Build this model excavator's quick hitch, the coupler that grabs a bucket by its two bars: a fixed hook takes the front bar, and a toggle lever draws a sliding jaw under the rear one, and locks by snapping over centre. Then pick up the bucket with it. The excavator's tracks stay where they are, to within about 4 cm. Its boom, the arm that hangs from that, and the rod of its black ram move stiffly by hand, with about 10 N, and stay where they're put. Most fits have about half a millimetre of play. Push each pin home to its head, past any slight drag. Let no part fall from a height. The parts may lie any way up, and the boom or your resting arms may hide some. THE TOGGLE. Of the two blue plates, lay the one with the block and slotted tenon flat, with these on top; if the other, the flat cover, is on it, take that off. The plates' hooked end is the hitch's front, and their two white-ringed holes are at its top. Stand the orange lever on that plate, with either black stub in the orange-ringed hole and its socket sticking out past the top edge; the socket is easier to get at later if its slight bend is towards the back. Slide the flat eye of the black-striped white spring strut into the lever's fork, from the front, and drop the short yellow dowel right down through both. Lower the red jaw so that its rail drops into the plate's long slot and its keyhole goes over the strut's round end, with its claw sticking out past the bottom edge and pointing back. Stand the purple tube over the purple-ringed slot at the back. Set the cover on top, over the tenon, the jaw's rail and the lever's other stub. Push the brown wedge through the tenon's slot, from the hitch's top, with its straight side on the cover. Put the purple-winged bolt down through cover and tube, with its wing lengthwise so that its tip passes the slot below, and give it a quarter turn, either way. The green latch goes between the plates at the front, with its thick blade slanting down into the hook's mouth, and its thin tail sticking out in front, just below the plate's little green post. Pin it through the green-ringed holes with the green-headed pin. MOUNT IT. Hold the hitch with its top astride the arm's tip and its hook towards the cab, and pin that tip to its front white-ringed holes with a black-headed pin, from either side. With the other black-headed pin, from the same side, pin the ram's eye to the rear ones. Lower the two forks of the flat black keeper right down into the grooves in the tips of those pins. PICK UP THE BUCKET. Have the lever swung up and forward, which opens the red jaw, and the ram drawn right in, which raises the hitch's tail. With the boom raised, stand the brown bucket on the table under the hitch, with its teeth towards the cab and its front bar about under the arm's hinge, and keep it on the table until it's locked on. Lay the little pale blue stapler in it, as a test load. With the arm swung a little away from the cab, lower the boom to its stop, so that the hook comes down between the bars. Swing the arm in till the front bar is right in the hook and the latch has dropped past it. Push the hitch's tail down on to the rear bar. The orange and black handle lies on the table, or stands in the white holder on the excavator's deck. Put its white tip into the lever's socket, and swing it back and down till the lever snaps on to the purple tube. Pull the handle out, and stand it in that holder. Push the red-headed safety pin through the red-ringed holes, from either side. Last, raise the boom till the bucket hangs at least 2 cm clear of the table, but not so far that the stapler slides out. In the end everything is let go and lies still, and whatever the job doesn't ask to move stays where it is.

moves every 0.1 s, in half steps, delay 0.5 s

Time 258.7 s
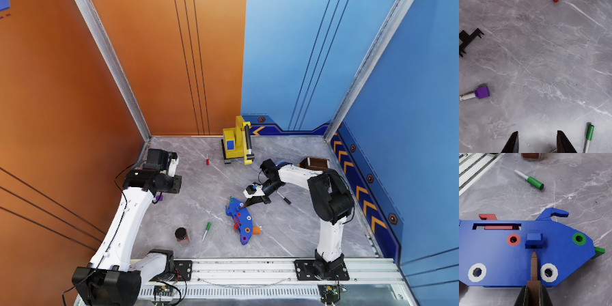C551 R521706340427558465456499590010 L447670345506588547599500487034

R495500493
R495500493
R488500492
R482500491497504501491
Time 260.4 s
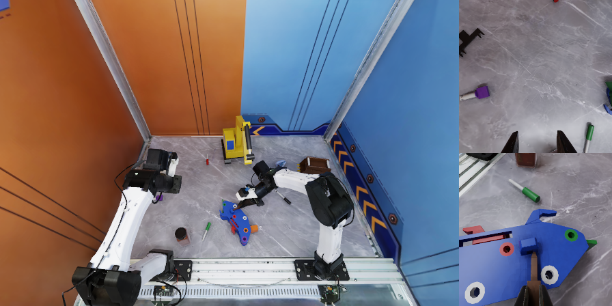C551 R513706338426559467457497590010 L447670345506588547599500487034

R501500485493498501491
R500500487493498501491
R501500489493498501491
R502500492
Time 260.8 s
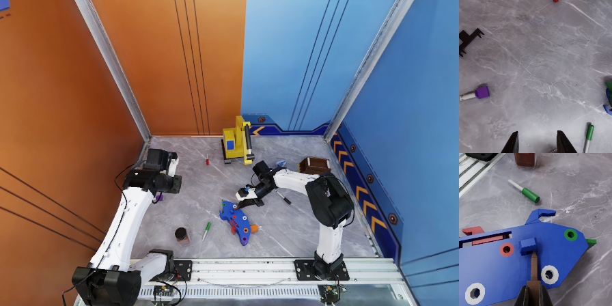C551 R513706338426559467458498591010 L447670345506588547599500487034

R501500494
hold
hold
hold
R506502496498494499491
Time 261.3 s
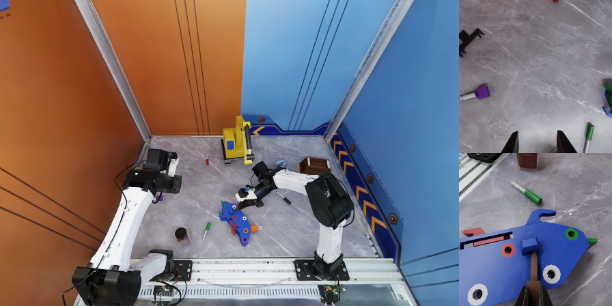C551 R513706336426558466457499590010 L447670345506588547599500487034

R509502491498486499491
R509502495498480499491
R505500503500478500491
R505500507501476498491
R505500507501476498491
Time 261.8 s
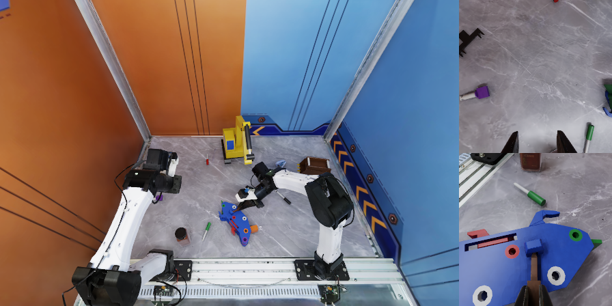C551 R513706335427558464457500590010 L447670345506588547599500487034

R505500507501476498491
R507500508503476499491
R502500514504480500491
R499500521506486501491
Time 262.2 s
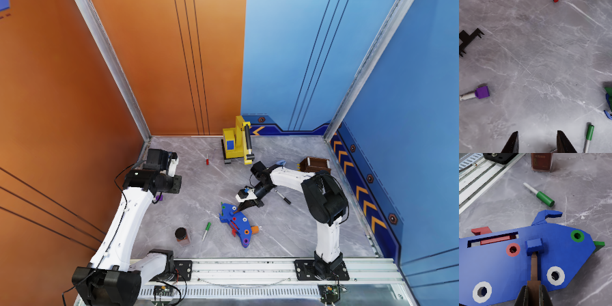C551 R513706335430558457449502586010 L447670345506588547599500487034

R500502518507490499491
R502502514507494499491
R503504512507496499491
R505504513507498499491
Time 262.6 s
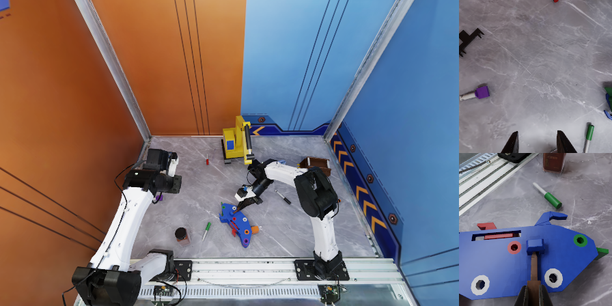C551 R513706335435557450440502580010 L447670345506588547599500487034

R504504515507500499491
R502504514505500498491
R502504514505500498491
R501506512
